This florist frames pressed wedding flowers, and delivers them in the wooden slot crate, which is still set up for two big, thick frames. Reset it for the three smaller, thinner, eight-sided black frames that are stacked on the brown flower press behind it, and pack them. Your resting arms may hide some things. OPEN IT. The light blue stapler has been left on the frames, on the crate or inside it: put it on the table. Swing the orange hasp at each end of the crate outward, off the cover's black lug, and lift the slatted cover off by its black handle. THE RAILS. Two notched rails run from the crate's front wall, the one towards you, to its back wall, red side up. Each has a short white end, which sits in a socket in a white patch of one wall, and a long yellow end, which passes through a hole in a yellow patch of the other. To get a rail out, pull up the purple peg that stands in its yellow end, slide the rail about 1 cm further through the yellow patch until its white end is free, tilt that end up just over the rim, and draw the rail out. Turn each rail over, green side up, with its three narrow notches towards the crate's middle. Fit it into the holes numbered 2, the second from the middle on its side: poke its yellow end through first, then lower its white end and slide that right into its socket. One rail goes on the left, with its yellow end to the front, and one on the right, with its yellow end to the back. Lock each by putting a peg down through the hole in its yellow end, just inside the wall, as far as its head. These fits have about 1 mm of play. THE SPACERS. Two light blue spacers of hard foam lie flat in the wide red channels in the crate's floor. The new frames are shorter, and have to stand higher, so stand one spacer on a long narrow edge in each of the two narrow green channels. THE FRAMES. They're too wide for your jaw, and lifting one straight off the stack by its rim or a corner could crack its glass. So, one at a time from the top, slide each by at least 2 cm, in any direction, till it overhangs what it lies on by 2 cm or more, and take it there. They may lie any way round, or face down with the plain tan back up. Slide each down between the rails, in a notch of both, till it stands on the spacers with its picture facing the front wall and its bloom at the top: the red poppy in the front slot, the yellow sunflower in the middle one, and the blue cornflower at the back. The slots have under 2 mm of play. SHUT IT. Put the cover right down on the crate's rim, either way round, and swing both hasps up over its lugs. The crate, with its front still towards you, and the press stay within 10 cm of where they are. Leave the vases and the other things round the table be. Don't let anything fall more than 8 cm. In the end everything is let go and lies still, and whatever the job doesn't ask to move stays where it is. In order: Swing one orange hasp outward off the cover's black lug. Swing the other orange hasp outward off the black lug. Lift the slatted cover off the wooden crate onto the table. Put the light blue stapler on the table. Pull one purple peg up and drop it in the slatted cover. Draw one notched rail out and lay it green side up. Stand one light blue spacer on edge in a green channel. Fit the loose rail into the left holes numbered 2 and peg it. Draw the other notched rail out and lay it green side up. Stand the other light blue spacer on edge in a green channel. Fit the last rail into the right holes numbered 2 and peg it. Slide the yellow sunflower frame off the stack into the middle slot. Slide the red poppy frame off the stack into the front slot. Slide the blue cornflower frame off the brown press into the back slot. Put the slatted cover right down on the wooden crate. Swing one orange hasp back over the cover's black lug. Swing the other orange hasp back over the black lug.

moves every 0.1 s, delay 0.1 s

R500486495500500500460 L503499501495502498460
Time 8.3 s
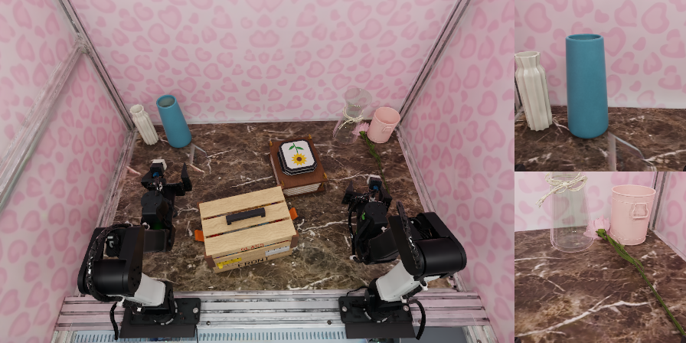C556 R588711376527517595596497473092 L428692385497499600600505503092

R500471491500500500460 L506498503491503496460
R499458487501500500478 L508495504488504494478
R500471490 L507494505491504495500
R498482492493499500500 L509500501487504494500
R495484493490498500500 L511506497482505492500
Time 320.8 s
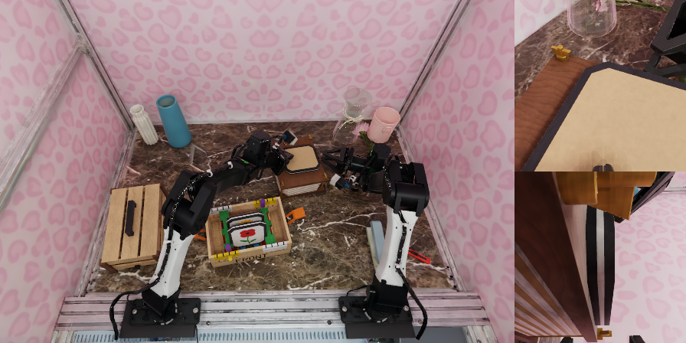C556 R556714412406496534504400500033 L530713406576545546549504413003

L498512496497500502500
L498512496497500502500
L498512496497500502500
L498511496497500502500
L498504496497500502500
L498497496497500502500
L494493496497500502500
L489489496497500502500
L481489495
L473489493
L468489491
L464488493
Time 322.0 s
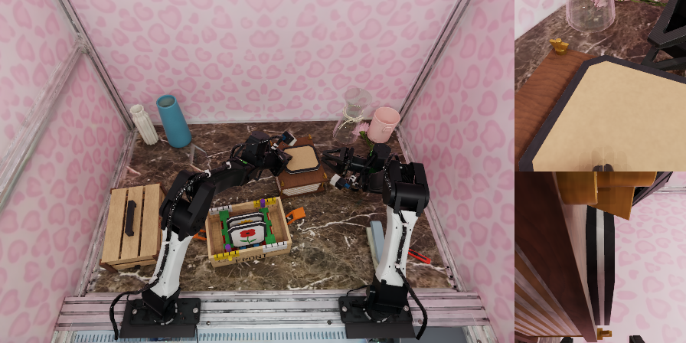C556 R556714412406496534504400500033 L527713404576547545549503413003

L467492496
L471495498
L478499500
L486499501
L491498503504499499500
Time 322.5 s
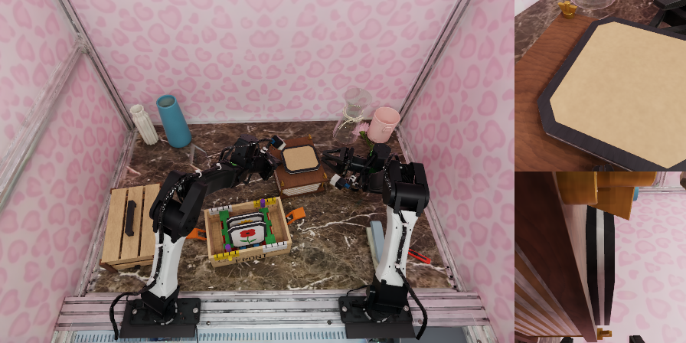C556 R556714412406496534504400500033 L519716401576550542549501413003

L491503504503499499500
L491502503
L491502503
L491502503
L491502503
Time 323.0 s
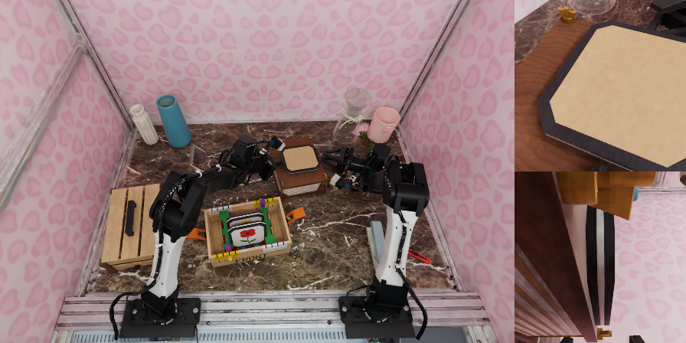C556 R556714412406496534504400500033 L519716401577548543548502412003

L494503503
L497504502
L499504503
L501505504
L502505505
L504505505
L505505504
L506505503
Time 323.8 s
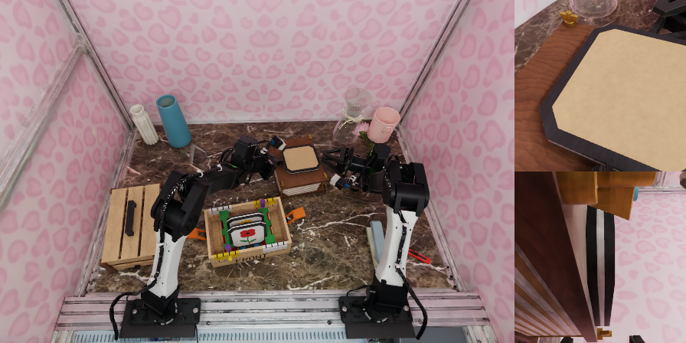C556 R556714412406496534504400500033 L520716403577546544548503412003

L508505502
L509505501
L509505500
L510505499
L510505499
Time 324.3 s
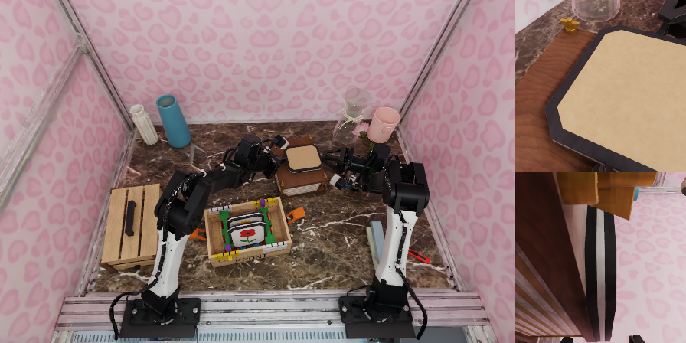C556 R556714412406496534504400500033 L523716404576546545549504413003

L511505499
L511505498
L510505498
L510505498
L510504498
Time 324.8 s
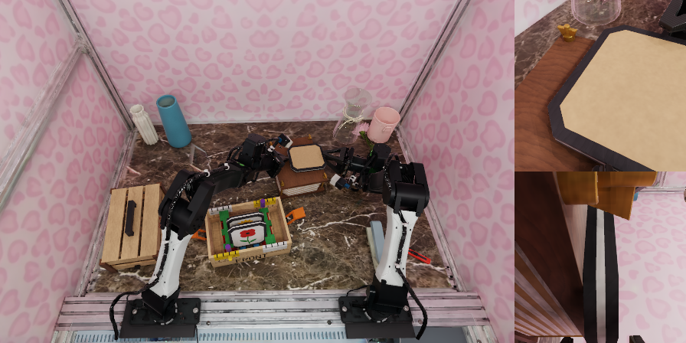C556 R556714412406496534504400500033 L526716406576547546550505413003

L510503497
L510502497
L508502497
L506502496
L504503496
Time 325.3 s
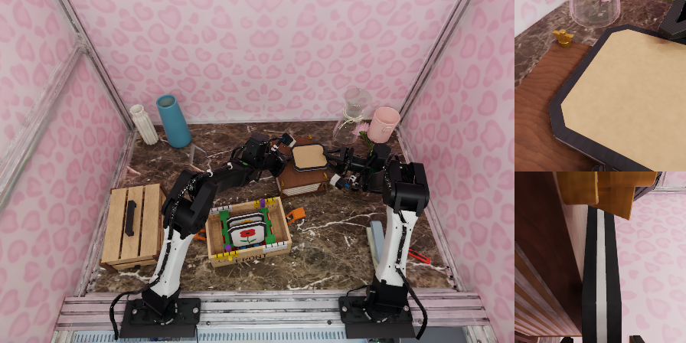C556 R556714412406496534504400500033 L528716406575547546550505414003

L504502496
L504502496
L504503496
L504503496
L504502496
R500500500501500500466 L504502496
R500500500501500500466 L504503496
R500500500501500500488 L504502496
R500500500501500500488 L504503496
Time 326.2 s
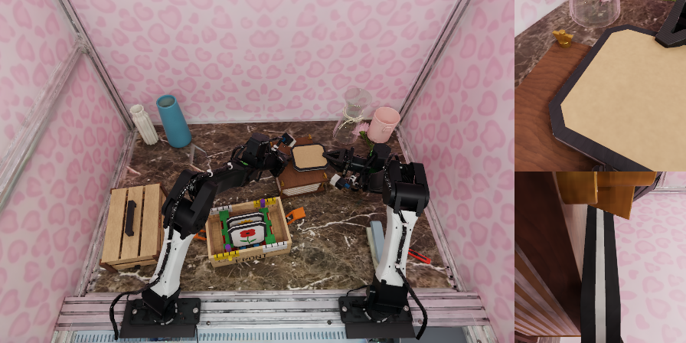C556 R556714412406496534504400500012 L528716406575547546550505414003

R500500500501500500488 L504503496
R503492500 L498494496
R505484501 L493485496
R507470501 L485479492
R506456501 L477472489
R506452500 L477471488
R503445500500500501490 L469466488
R500446498497500502490 L463460489503500498500
R498455497494500502490 L465459490504500497500
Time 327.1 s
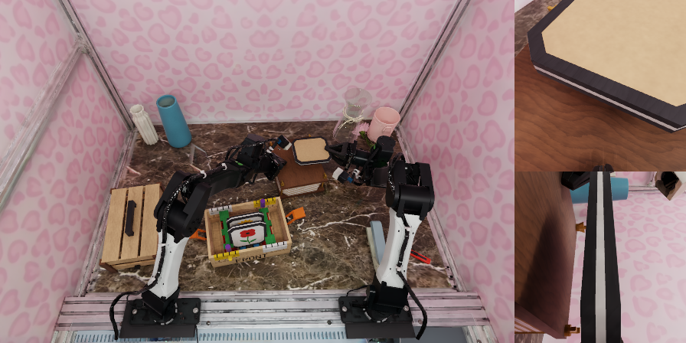C556 R556704412406496534504400500012 L522716400574553542550500413003

R492462496489501504490 L464454493506501497500
R488467496484501505490 L465448495508502496500
R487473496484502505490 L470443496511503495500
R483475494482501506490 L468436499512504496500
R483476493481502506490 L467435499513506497500
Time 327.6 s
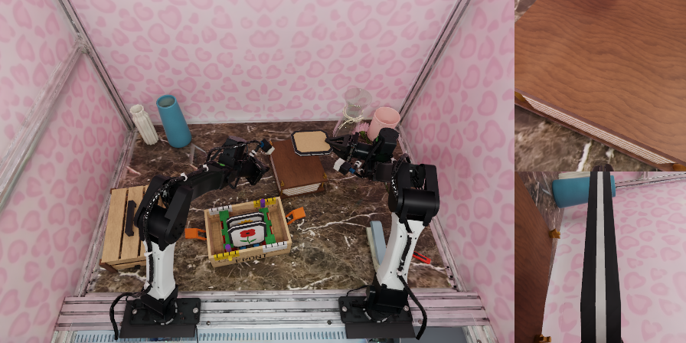C556 R554695412407497535508401513012 L506715394570560539551496414003

R484478492481502506490 L467440499512506498500
R485478491481502506490 L464443496510507499500
R484478490480502506490 L463445492509508500500
R485479490481502506490 L464446491509509500500
R484479489480502506490 L465441490510509500500
